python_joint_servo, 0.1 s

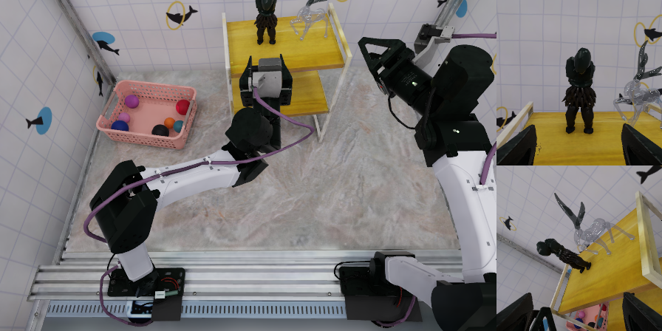R joints 1 66 71 -7 -31 53, 370 -220 429, 86 51 -3, 28 -52 -81, 64. L joints -55 104 75 57 -50 20, 387 -17 397, 95 -1 31, -2 -100 4, 60. Camera -117 0 845, 49 4 -87, 0 -100 -4
right.servo_j([0.022, 1.154, 1.233, -0.121, -0.543, 0.919])
right.gripper.move(0.064)
left.servo_j([-0.957, 1.821, 1.313, 0.999, -0.878, 0.349])
left.gripper.move(0.060)

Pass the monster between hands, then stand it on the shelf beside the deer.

right.gripper.move(0.065)
left.servo_j([-0.955, 1.823, 1.311, 0.986, -0.873, 0.345])
